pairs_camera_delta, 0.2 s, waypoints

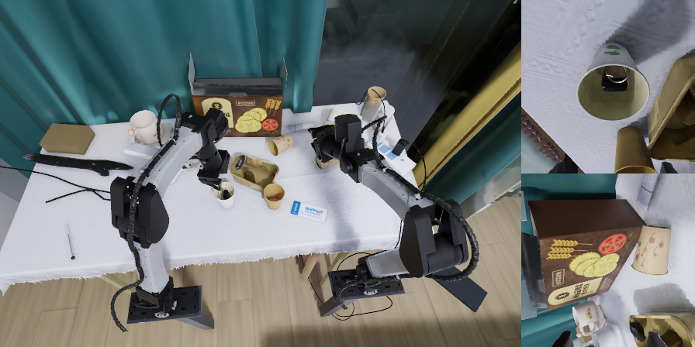R 166 -116 896, -39 -36 85, 30 82 48, 47. L -124 18 881, 17 55 82, 25 -82 51, 59. Camera 914, -2 -53 -84

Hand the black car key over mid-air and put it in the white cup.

R: position x=+0 y=+0 z=+0 rotation rx=+0.0 ry=+0.0 rz=-0.1 grip=+1 | L: position x=+1 y=-2 z=+1 rotation rx=+0.3 ry=+0.0 rz=+0.0 grip=+1
